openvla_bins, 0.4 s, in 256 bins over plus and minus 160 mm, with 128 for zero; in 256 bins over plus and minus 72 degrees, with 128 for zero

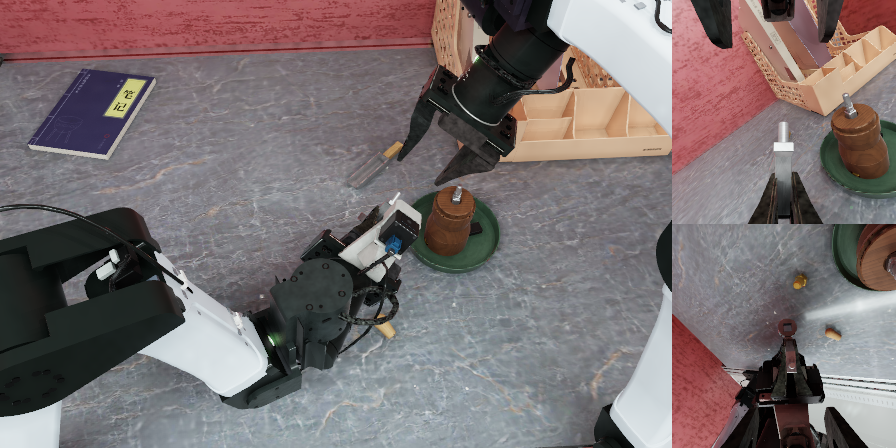R 95 -64 644, -49 60 63, 83 55 12, 45. L 48 -8 708, 40 -72 57, 80 58 16, 10. Camera 714, 0 -56 -83

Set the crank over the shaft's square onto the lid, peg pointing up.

128 128 128 128 128 128 121 128 128 129 128 128 128 0
